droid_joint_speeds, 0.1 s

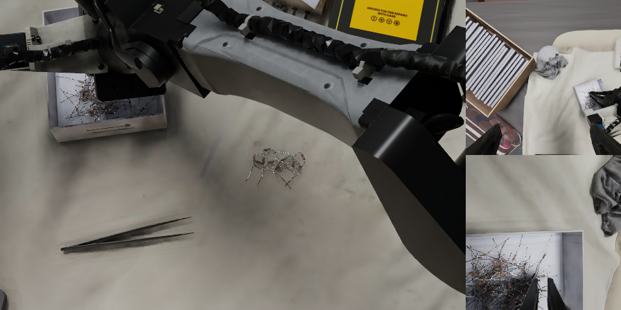R joints 60 130 99 -25 -1 -52, 278 178 36, 26 47 -84, 87 27 42, 11. L joints 13 76 99 -83 5 12, 274 358 309, 50 1 -87, 0 -100 -2, 93. Camera -66 -36 797, 32 8 -94, 19 -98 -2

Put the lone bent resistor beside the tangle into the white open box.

[0.00, 0.00, 0.02, -0.01, 0.00, 0.00, 1.00, 0.00, 0.00, 0.00, 0.00, 0.00, 0.00, 0.00]
